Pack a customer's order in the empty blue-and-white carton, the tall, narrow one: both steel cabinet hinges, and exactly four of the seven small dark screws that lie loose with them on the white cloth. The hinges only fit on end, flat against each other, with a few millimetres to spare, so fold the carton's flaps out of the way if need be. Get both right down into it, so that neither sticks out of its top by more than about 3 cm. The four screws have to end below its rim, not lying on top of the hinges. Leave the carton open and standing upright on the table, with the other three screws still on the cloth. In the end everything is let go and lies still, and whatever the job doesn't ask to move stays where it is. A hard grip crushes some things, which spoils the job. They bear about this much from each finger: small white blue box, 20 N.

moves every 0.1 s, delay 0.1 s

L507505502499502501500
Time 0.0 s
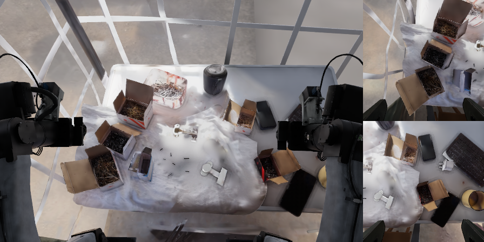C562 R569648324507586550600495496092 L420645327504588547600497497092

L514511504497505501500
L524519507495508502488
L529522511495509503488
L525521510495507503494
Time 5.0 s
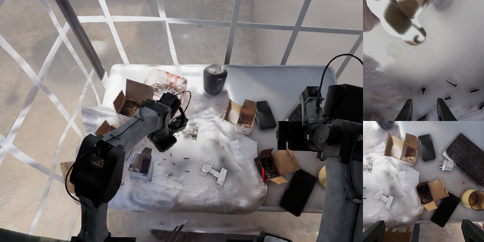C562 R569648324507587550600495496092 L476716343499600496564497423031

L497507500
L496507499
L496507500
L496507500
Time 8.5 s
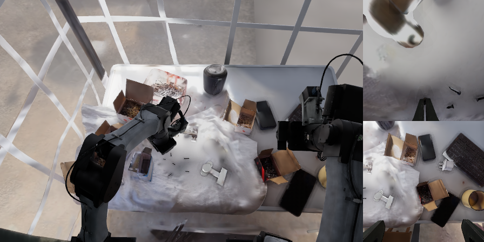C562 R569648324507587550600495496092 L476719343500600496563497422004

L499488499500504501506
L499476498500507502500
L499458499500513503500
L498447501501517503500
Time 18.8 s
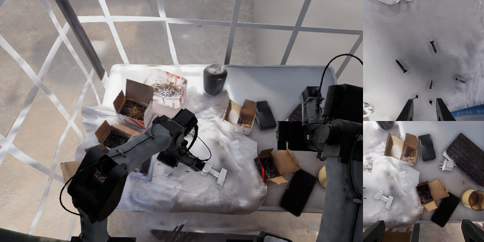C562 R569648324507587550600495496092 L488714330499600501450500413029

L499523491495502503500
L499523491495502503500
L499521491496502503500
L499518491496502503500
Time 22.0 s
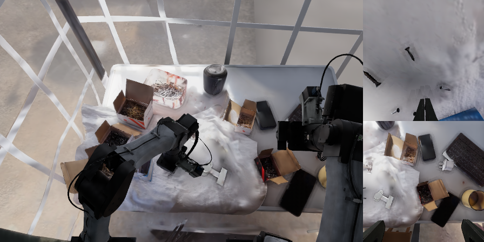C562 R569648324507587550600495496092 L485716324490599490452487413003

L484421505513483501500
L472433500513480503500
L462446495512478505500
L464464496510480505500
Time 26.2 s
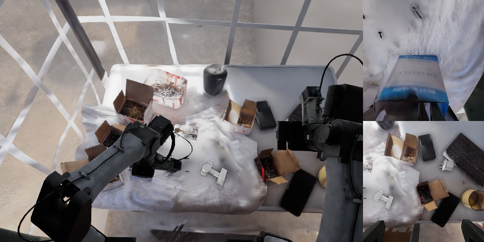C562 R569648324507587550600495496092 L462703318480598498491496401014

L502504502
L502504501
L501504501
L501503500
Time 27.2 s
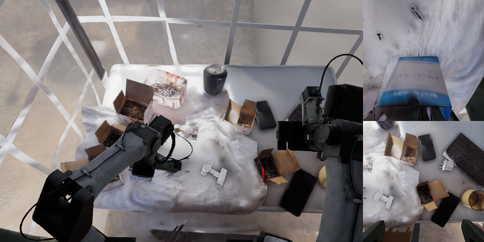C562 R569648324507587550600495496092 L462704318479598497489495401014

L516460507501499498505
L529454513503498496505
L540469517503497494506
L545486514501496494500
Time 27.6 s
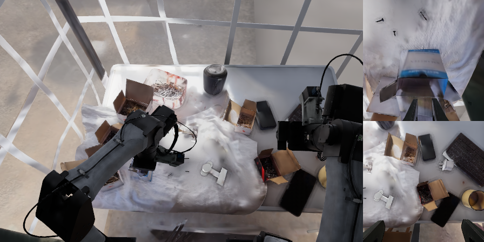C562 R569648324507587550600495496092 L466693321480598498489496401020

L543497511499495494500
L542499510499494494500
L543498511499493494500
L543497510499494494500
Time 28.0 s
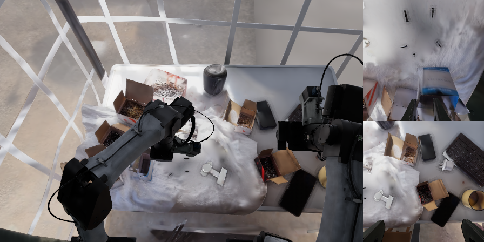C562 R569648324507587550600495496092 L480692327485599498492497400022

L543504510499494494507
L542509509499493493507
L539511508499493493500
L530521504499494494500
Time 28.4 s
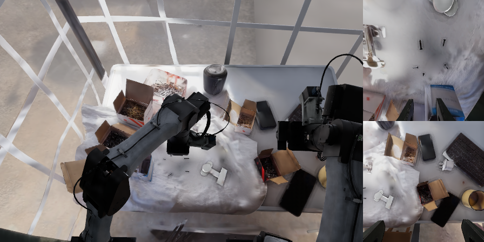C562 R569648324507587550600495496092 L490694332489599497496497400028

L523529502500495494500
L515533498499496495500
L506538491496497498500
L503536490496498500500
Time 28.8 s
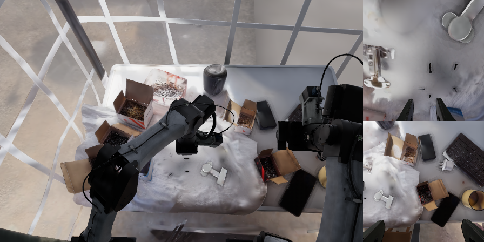C562 R569648324507587550600495496092 L498704335496600499500499400029

L501531490496498500500
L502523491497498500500
L502519491497498500500
L502517492497499500500
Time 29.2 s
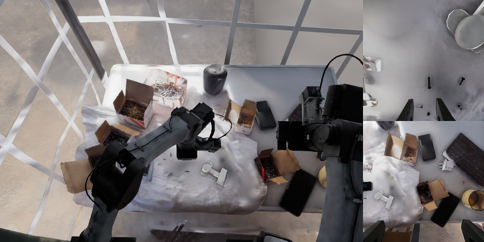C562 R569648324507587550600495496092 L498714335496600498501498400029

L502516492
L502514492
L502513493
L502512493
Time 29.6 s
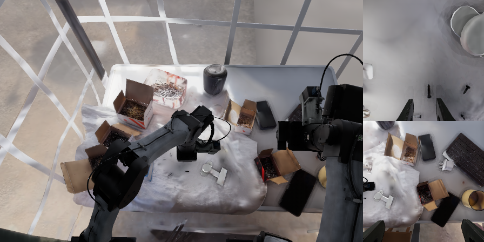C562 R569648324507587550600495496092 L498718334496600498502498400029

L502513493
L502511492
L502508493
L502505493
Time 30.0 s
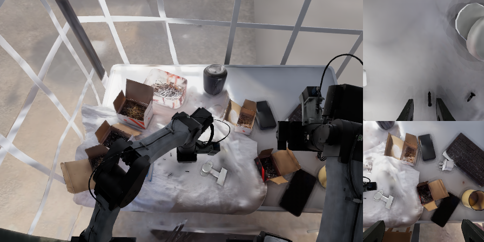C562 R569648324507587550600495496092 L498720334496600497502497400029

L502504493
L502504494
L503504493
L503503494
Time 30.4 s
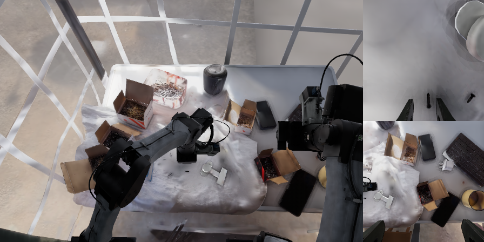C562 R569648324507587550600495496092 L498721334496600497502497400029

L502502496
L501501498
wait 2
L500501499500499500495
L501501499500500500495
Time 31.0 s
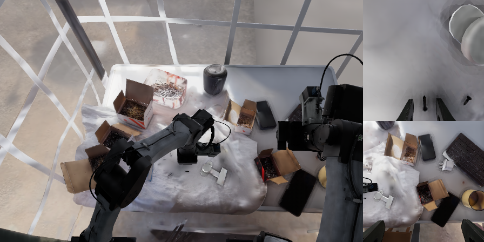C562 R569648324507587550600495496092 L499721333496600496502496400028

L500501498500500500492
L500501498499500500492
L500501497499500500492
L499501497499500500492
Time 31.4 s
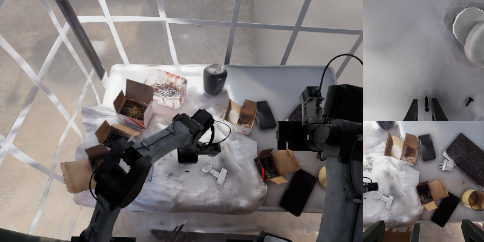C562 R569648324507587550600495496092 L499721333497600497503497400017

L499501497499500500493
L499501497499500500495
L499501497499500500495
L499501497499500500495
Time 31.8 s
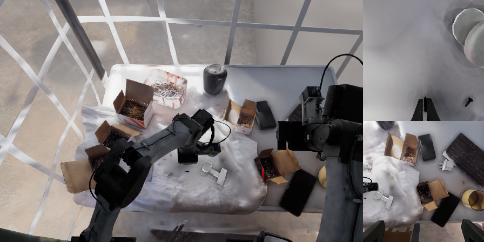C562 R569648324507587550600495496092 L499721333497600497503497400006

L499501497499501500495
L499501498
L499501498
L496489497499501501506
L493477496499502502500
L490458496500503502500
L492439504504504501500
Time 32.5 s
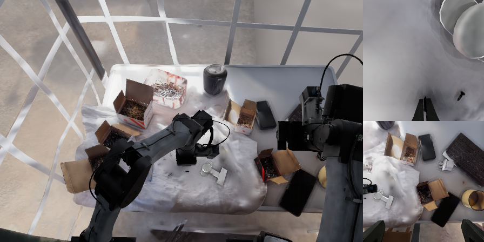C562 R569648324507587550600495496092 L496721329492599491503491400005

L490423511509505498500
L487417514512505497500
L473424510512506499500
L462436507511507501500
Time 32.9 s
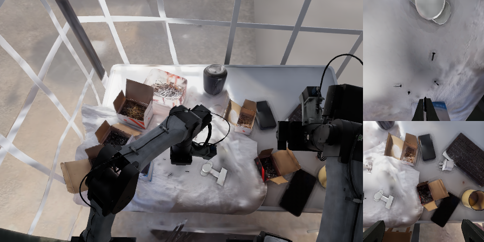C562 R569648324507587550600495496092 L491704325488599488499487401005

L455452506510506503500
L454466503509506504500
L459477501507506504500
L465482501506505504500
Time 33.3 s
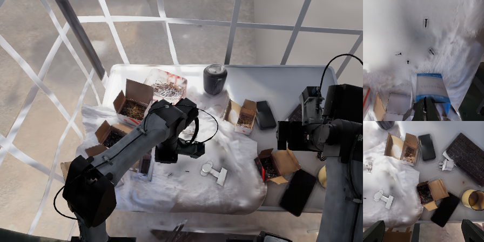C562 R569648324507587550600495496092 L480693324486599492494491401005

L470484503506504503500
L474484503506503503500
L477485504506503502500
L480485505507502502500
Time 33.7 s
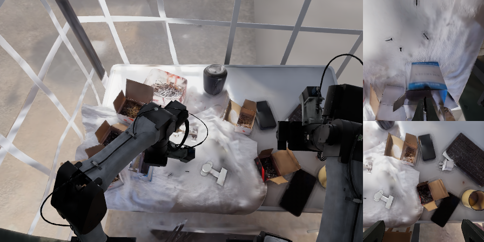C562 R569648324507587550600495496092 L473692321482598492491491401005

L481486506507502502500
L483486506507502501500
L483486506507501501500
L483486506507501501500
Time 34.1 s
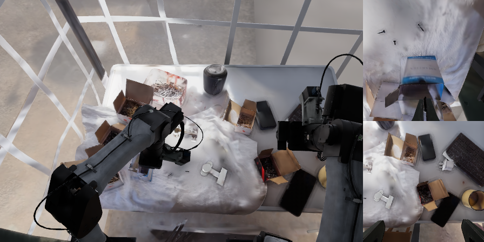C562 R569648324507587550600495496092 L469692320480598492490490401005

L486486508507501501500
L489486509507501501500
L491486510507501500500
L492486509507500500500
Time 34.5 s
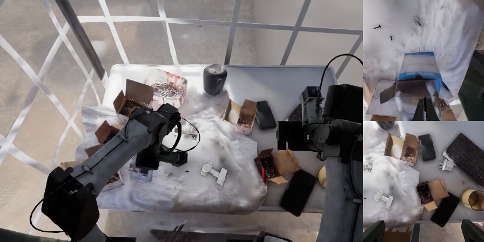C562 R569648324507587550600495496092 L467692319480598492489490401005

L492486509507500500500
L492487509507500500500
L494489508506500500500
L496493506504500500500
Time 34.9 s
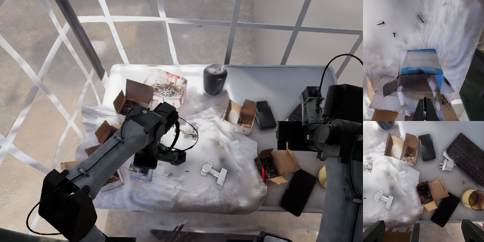C562 R569648324507587550600495496092 L465690320480598495489493401005

L499497504
L501498503
L501498502
L501498502
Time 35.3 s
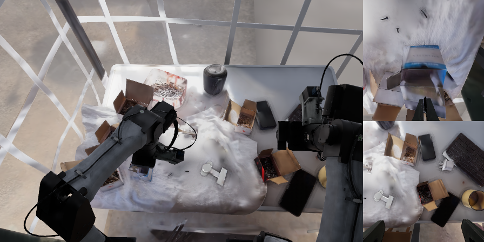C562 R569648324507587550600495496092 L465689321479598497489495401005

L502498502
L502498502
L502498502
L501498501
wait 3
L499510501500500500490
L497521501
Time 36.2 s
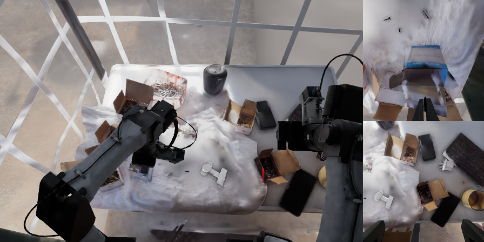C562 R569648324507587550600495496092 L465689322480598499489496401005

L495521497
L492524491495501503496
L493524493496501502496
L493525493496501502496
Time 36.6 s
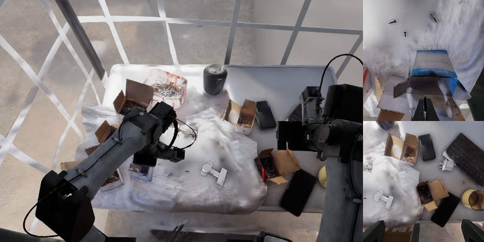C562 R569648324507587550600495496092 L465693324482598501489499401005

L493520491495501503496
L494518491495501503496
L495519492496501503496
L494520491496501503496
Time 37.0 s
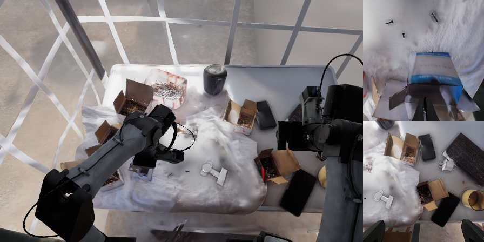C562 R569648324507587550600495496092 L465697324482598502488500401005

L494520491495500503496
L494520491495500503496
L494520492495500503496
L493519491495500503496
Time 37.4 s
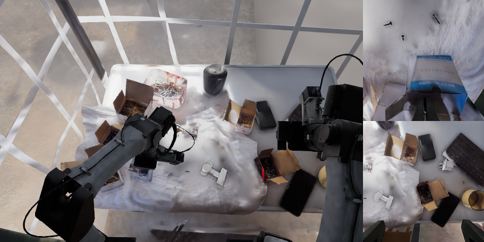C562 R569648324507587550600495496092 L465700324482598502488500401005

L494516491495500503514
L494514490495501503510
L495513491495501503506
L495513491495501503500
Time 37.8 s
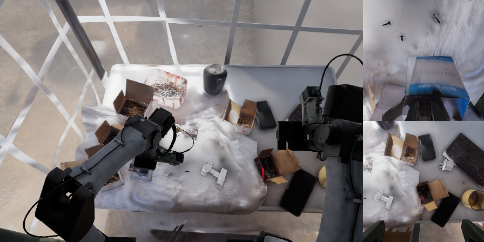C562 R569648324507587550600495496092 L465701324482598502488500401015

L495512491495500503500
L496511493496500503500
L498508496497500502500
L498506497497500502500
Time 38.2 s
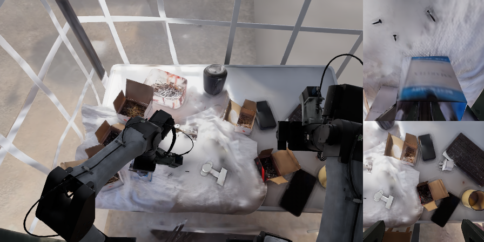C562 R569648324507587550600495496092 L464703322481598500488497401014

L499503498
hold
hold
L500500499500500500515
